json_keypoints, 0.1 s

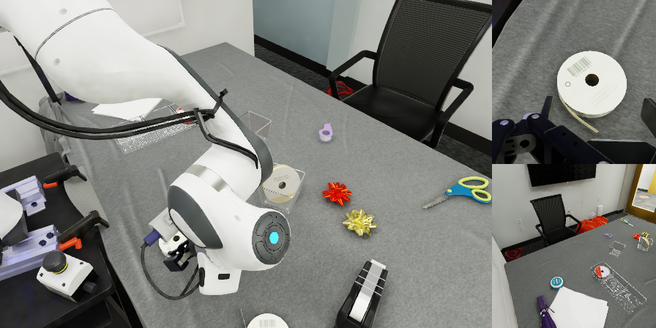R 349 -313 46, -18 69 -70, 97 26 0, 87. Camera 261 -722 632, 40 62 -68, 81 -58 -5
{"arm": {"points": [371.1, -395.1, 130.9, 297.4, -326.8, 46.2, 400.8, -298.9, 46.5]}}

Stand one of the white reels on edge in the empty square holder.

{"arm": {"points": [366.1, -376.3, 106.4, 294.0, -309.5, 19.0, 397.8, -281.3, 21.2]}}
